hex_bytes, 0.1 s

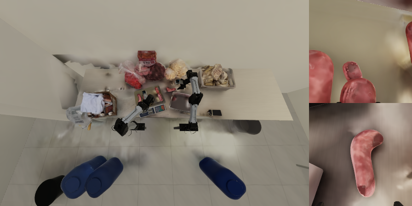R 256 973 506, -62 79 -6, -5 3 100, 69. L -87 927 339, 6 77 64, 93 -28 25, 33. Camera 1085, -3 96 29, 100 3 0

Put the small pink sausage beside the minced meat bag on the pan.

8008008008008008004267FD805802800800800B20
